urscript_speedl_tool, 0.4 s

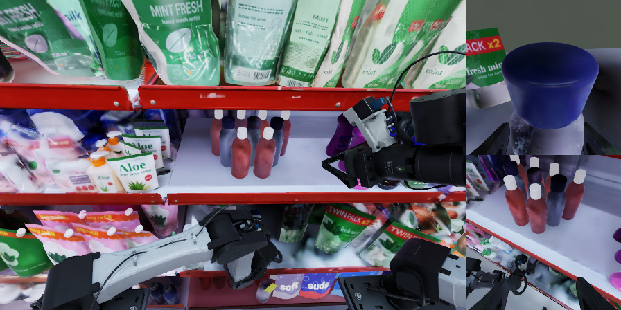R 235 280 328, -41 57 71, 87 0 50, 70. L 99 728 434, 5 21 98, 100 0 -5, 71. Camera 831, 2 64 77, 100 -3 0

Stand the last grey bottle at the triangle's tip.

speedl(in_tool([0.000, 0.000, 0.000, 0.00, 0.00, 0.00]), a=5) # right
rq_move(65) # right
speedl(in_tool([-0.001, -0.002, 0.001, 0.00, 0.00, 0.00]), a=5) # left
rq_move(68) # left
